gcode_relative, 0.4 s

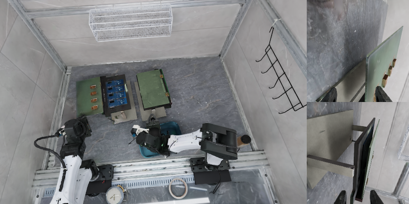R 244 -23 132, 96 2 -29, 28 11 95, 27. L 259 336 133, 81 12 -58, 57 8 81, 48. Camera -112 -12 973, 47 -2 -88, -8 -100 -1

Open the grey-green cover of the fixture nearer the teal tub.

T1 G91 G1 X5.1 Y-2.2 Z-2.5 A-0.4 B0.2 C0.1 S27.8
T2 G91 G1 X0.3 Y0.0 Z0.1 A0.0 B0.0 C0.0 S48.0
